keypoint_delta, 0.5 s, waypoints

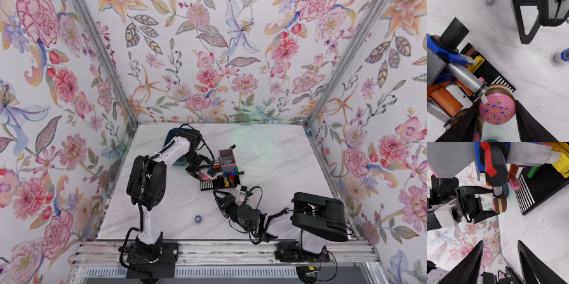R 23 771 323, -68 21 71, 18 98 -11, 55. L -33 777 430, 42 89 -18, -62 14 -77, 58. Camera 882, 1 77 63, 100 -1 0

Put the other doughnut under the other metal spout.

R500500500501504500500495500 L505499500504499505497500498
